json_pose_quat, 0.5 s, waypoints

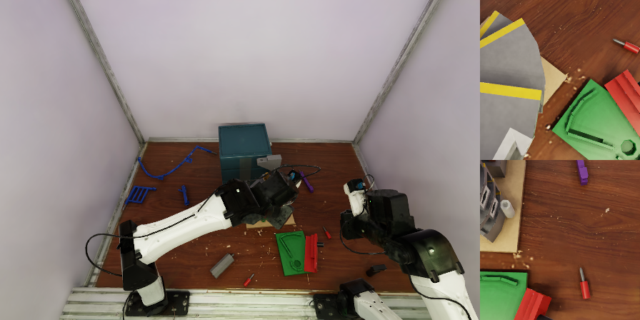R 194 -267 265, 65 9 -76, 15 -99 1, 0. L 216 -80 269, 43 -46 -78, -70 -71 3, 0. Camera -110 35 874, 64 1 -77, 2 -100 0
{"right": {"position": [0.194, -0.267, 0.265], "rotation": [0.021, -0.935, -0.073, -0.348], "gripper": 0.000}, "left": {"position": [0.216, -0.080, 0.269], "rotation": [0.139, 0.874, -0.353, 0.304], "gripper": 0.000}}

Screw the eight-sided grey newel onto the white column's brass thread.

{"right": {"position": [0.190, -0.269, 0.256], "rotation": [0.028, -0.936, -0.079, -0.341]}, "left": {"position": [0.212, -0.087, 0.247], "rotation": [0.120, 0.884, -0.326, 0.313]}}
